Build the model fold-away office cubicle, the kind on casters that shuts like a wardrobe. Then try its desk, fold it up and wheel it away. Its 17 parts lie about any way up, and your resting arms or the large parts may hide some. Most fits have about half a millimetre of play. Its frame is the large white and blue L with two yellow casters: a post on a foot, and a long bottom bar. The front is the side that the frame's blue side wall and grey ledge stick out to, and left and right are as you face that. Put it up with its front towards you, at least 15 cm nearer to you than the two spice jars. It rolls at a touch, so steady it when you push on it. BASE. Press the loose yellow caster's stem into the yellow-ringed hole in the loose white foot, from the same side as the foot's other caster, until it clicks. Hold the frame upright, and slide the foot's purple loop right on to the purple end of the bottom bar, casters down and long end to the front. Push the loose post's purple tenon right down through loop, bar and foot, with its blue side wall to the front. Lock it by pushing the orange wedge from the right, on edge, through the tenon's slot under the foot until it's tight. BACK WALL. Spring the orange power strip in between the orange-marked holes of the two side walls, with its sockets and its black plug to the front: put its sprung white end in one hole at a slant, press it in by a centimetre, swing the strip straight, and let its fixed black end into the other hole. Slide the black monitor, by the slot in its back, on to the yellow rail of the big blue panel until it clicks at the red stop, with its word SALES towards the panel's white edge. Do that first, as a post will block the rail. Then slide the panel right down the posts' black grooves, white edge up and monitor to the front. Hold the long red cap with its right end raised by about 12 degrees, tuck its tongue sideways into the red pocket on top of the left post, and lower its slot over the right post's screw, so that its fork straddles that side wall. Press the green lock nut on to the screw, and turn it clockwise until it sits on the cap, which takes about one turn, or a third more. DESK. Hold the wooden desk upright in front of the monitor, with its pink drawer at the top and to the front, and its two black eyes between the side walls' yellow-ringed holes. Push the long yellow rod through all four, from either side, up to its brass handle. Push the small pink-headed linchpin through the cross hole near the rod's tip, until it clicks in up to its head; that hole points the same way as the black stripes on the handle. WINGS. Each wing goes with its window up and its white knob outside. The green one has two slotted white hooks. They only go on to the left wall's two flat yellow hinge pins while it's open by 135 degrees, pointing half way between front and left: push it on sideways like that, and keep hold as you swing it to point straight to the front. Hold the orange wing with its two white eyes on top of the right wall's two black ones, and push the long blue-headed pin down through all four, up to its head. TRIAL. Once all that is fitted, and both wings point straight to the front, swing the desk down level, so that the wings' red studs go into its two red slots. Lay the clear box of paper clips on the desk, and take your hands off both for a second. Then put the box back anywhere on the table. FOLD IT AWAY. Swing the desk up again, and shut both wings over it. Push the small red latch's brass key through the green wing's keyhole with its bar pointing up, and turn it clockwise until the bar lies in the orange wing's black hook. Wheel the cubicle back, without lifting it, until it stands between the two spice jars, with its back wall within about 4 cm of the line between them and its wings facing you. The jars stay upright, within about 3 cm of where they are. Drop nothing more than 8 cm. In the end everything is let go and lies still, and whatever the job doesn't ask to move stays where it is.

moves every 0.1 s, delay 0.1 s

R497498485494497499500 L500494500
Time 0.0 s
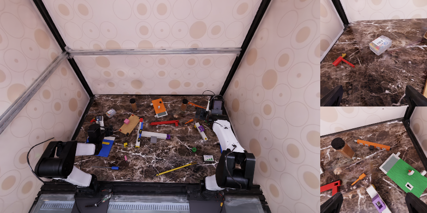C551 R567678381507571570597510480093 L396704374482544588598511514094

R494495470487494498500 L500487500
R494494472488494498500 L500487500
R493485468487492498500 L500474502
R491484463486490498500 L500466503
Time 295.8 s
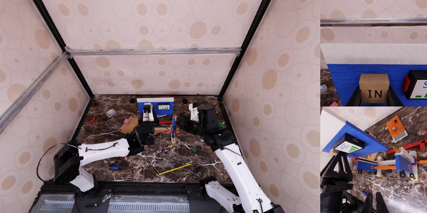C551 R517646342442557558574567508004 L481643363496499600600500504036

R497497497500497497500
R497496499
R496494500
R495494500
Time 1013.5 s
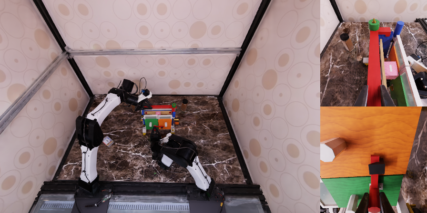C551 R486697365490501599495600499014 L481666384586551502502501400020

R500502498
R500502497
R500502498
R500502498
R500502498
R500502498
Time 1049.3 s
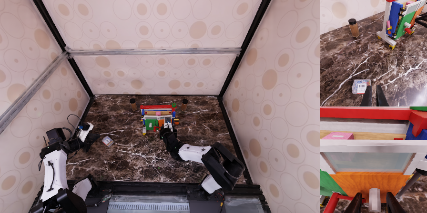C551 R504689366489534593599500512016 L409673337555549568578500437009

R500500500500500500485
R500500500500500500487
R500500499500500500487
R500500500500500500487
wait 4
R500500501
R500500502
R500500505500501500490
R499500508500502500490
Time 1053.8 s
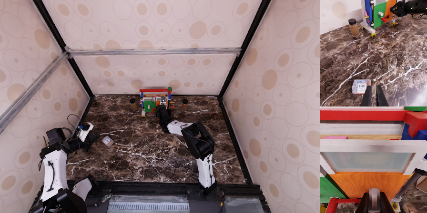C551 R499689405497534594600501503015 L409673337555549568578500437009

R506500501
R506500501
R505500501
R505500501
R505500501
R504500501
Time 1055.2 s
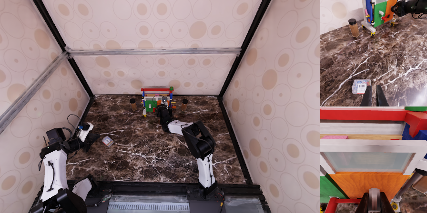C551 R501689406500534594600500500015 L409673337555549568578500437009

R497500499
R497500499
R497500499
R497500499
R497500499500499500531
R498500499500499500531
R498500499500499500524
R496501499
R495501499499497502500
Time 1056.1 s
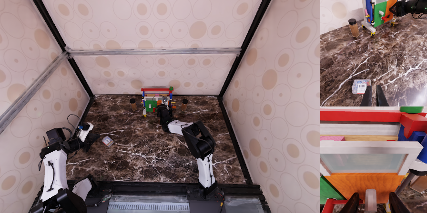C551 R502688406502534594600499498044 L409673337555549568578500437009

R496501500499497502500
R495501499499497502500
R496501499
R497500499
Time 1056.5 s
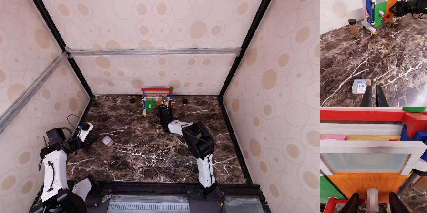C551 R501689406500534594600499500044 L409673337555549568578500437009

hold
R500498492
R501496485
R503493478
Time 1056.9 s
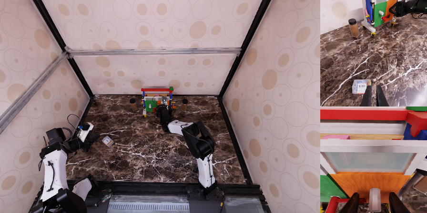C551 R501690405499535594600499501044 L409673337555549568578500437009

R502488473
R501484472
R502485472501503500500
R513489469499500499500
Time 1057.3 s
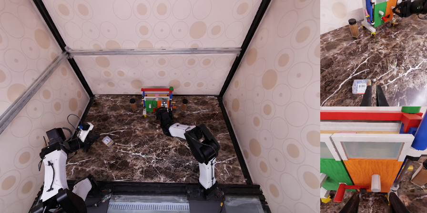C551 R500686398497534594600501503044 L409673337555549568578500437009

R524492465498497498500
R530494464497495498500
R530491466497492498500
R530491468496491498500
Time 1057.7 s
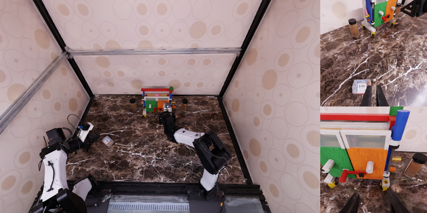C551 R507682386492536593600501508044 L409673337555549568578500437009

R529495467495490497500
R527498465494488496500
R526502463493487496500
R526506462493487495500
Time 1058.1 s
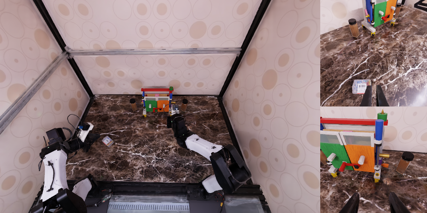C551 R517678377484537591599502517044 L409673337555549568578500437009

R524508460493487495500
R522510459492487495500
R519512461492487496500
R513513471493489496500
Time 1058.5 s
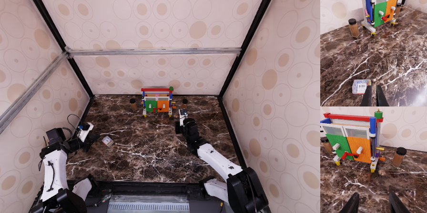C551 R526675366476540589597501526044 L409673337555549568578500437009

R510516474493490496500
R508516476492491496500
R510514476493492496500
R509511479495493497500
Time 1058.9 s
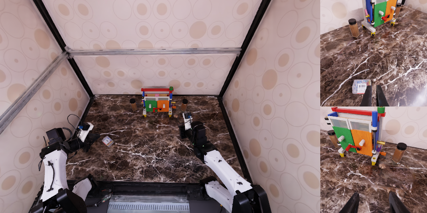C551 R529675359470543585595501533044 L409673337555549568578500437009

R507512482495494497500
R505514484494495497500
R504513486495495498500
R505512487495496498500
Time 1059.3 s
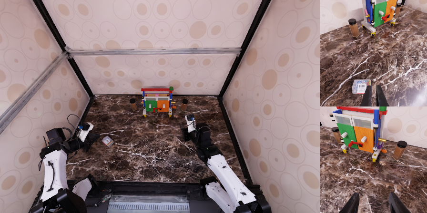C551 R531675356467544583593500537044 L409673337555549568578500437009

R506511487496496498500
R505510488496496498500
R503510490496497498500
R501511492496497498500
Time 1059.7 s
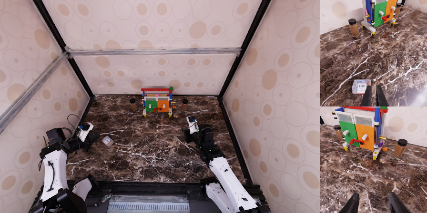C551 R533675353466545582592500538044 L409673337555549568578500437009

R500511494497498498500
R500509496498499499500
R501508496
R501508496
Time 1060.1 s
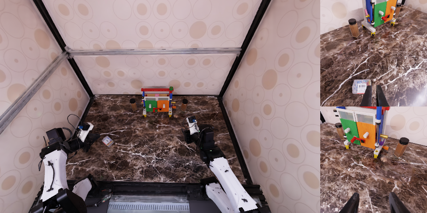C551 R533676353465547581592501540044 L409673337555549568578500437009

R501506497
R501504499
R501503499
hold
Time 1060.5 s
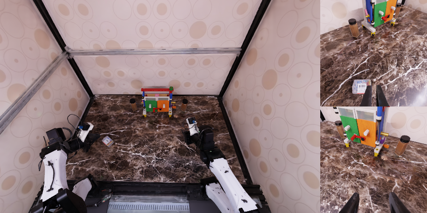C551 R533677352465547581592500540044 L409673337555549568578500437009

hold
hold
hold
hold
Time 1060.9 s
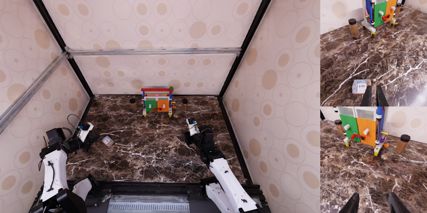C551 R533678352465548580592500540044 L409673337555549568578500437009

hold
hold
hold
hold
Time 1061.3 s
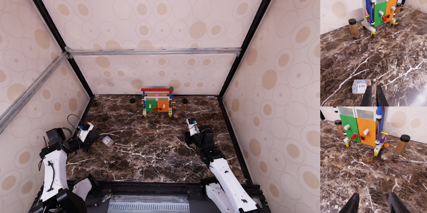C551 R533678352465548581592500540044 L409673337555549568578500437009

hold
hold
hold
hold
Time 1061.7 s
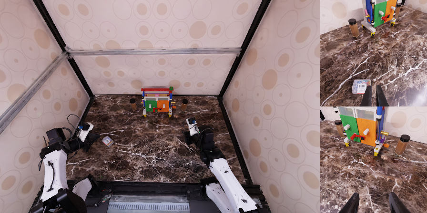C551 R533678352465548581592500540044 L409673337555549568578500437009

hold
hold
hold
hold
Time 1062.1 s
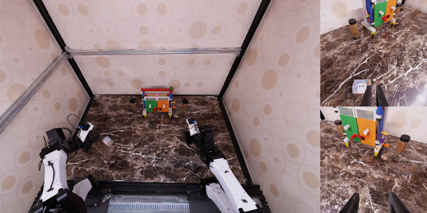C551 R533678352465548581592500540044 L409673337555549568578500437009

done
